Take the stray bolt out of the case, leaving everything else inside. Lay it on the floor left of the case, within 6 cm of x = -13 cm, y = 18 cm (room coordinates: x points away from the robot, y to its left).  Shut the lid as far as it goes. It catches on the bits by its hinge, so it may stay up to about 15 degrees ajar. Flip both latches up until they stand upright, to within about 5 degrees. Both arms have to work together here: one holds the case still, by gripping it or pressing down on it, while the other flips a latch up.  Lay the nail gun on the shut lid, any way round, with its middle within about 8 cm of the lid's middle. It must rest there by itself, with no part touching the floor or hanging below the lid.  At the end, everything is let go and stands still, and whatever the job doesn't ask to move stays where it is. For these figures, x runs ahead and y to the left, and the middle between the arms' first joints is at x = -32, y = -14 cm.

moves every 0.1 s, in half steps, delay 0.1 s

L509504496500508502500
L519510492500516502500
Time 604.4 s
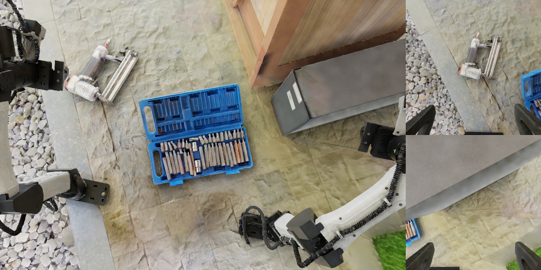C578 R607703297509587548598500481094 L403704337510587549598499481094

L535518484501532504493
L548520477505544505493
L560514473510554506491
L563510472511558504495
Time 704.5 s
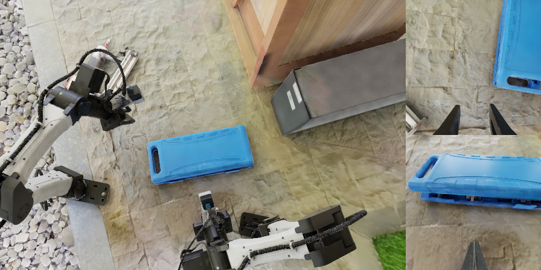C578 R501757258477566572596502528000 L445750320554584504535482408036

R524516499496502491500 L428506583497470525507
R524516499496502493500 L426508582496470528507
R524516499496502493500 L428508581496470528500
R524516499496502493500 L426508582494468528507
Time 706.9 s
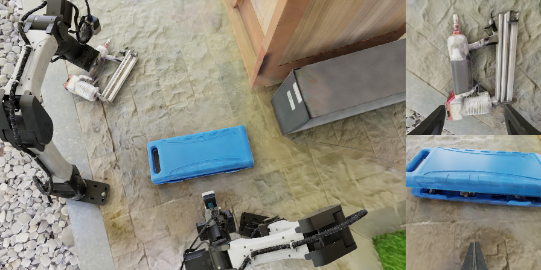C578 R504759258480568571596499527000 L409753364513599511587493451070

L469540519498494511500
L469536519498494511500
L470532521500494510500
L469532519500494510500
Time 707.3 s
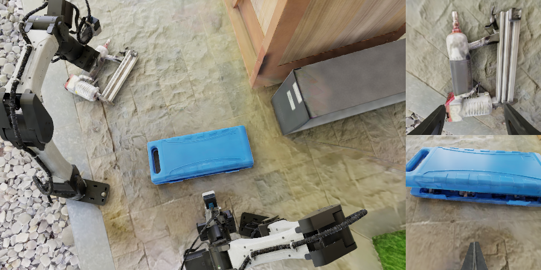C578 R504759258481568571596499527000 L409754363513599510587493451070

L470530521500494510500
L469530519500494510500
L469530519500494510500
L469530519500494510500
L469530519500494510500
L469530519500494510500
L473526516500494510500
L482518510500496508500
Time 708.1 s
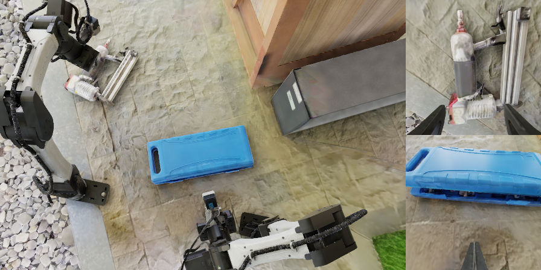C578 R504759258481568571596499527000 L407757365511599510588494453070

L491508506
L497502503
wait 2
L497518505
L495532507500496500500
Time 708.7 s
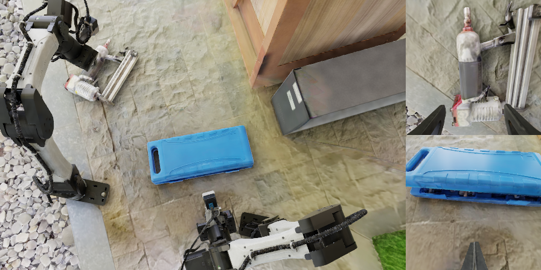C578 R504759258481568571596499527000 L406758366509599510588496454070

L494552510
L494564511500494500500
L495562513
L498554517
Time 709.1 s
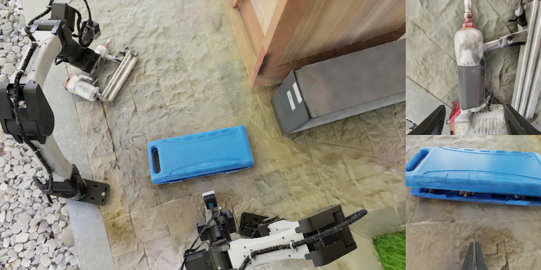C578 R504759258481568571596499527000 L405766366509599508589495455070

L500536516504498501500
L500528516
L499526513
L500524508
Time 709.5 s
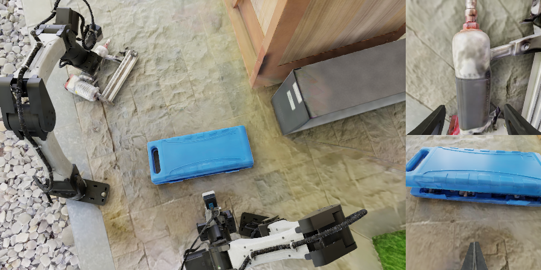C578 R504759258481568571596499527000 L405772367509599509589496456070

L501524506
L501522506
L501518504
L501520504
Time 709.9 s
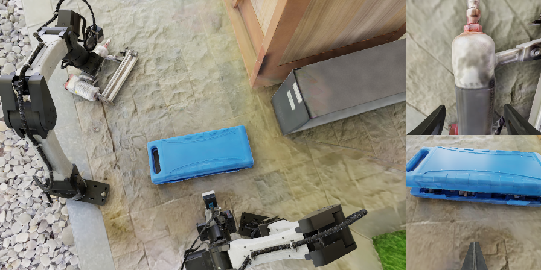C578 R504759258481568571596499527000 L405776368509599510590496456070

L503520503
L503518503
L502512502
L502508500
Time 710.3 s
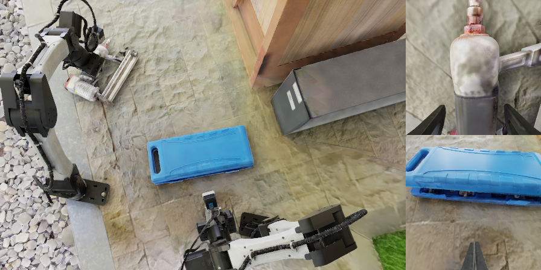C578 R504759258481568571596499527000 L405778369509599510590496456070

L502504500
L502504500
L502504500
L502504500
L502504500
L502504500
L502504500
L502504500
hold
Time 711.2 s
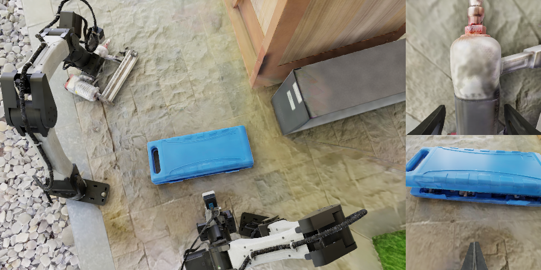C578 R504759258481568571596499527000 L405779369509599510590496456070

hold
hold
hold
L502498500500500500460
L500500500500500500460
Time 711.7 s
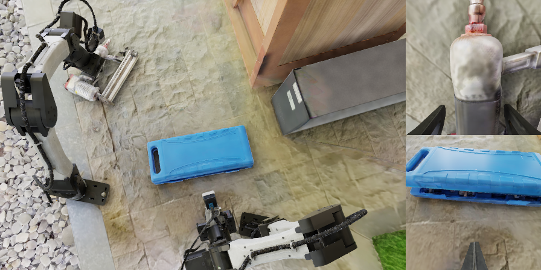C578 R504759258481568571596499527000 L405779369509599510590497456051

L500500500500500500460
L498498500502500502460
L498498500502500502460
L498500500502500502460
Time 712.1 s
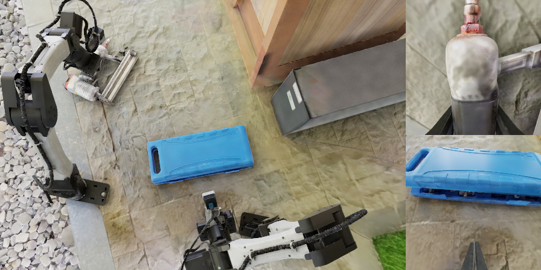C578 R504759258481568571596499527000 L405779368509599509590496456045

L498482500
L498464500504500501490
L498442500506500501490
L499420504510500500490
L499400504513500501490
L499378504515500501490
L499346506516500500490
L502348510520500498490
